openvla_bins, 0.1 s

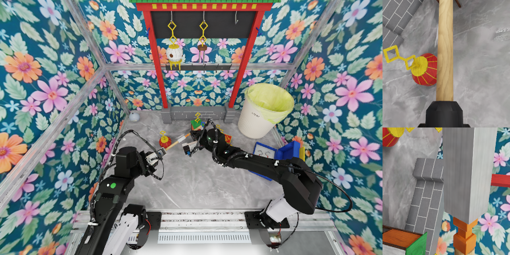R 5 31 721, -64 -38 67, -20 -76 -62, 11. L -172 141 641, 35 -19 92, 56 83 -4, 24. Camera 799, 0 -62 -78

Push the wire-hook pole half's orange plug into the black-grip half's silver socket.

126 129 127 128 128 128 0 128 128 128 128 128 128 0
